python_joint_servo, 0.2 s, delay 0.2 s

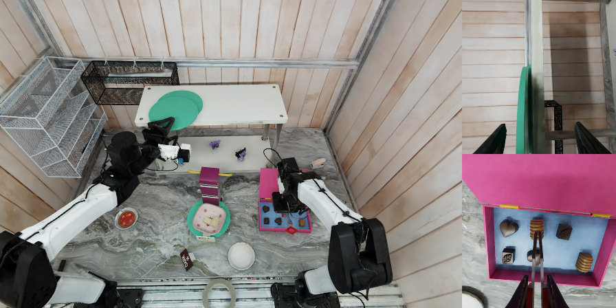R joints 9 83 55 -51 2 8, 270 -265 87, 16 0 -99, 2 -100 0, 20. L joints -22 80 59 18 8 89, 424 109 340, 87 -50 -7, -7 1 -100, 70. Camera -118 -57 882, 63 -2 -78, -2 -100 1
right.servo_j([0.162, 1.454, 0.952, -0.893, 0.036, 0.137])
right.gripper.move(0.020)
left.servo_j([-0.378, 1.402, 1.024, 0.315, 0.137, 1.552])
left.gripper.move(0.070)

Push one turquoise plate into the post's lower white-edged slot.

right.gripper.move(0.013)
left.servo_j([-0.290, 1.367, 0.979, 0.357, 0.378, 1.576])
left.gripper.move(0.040)
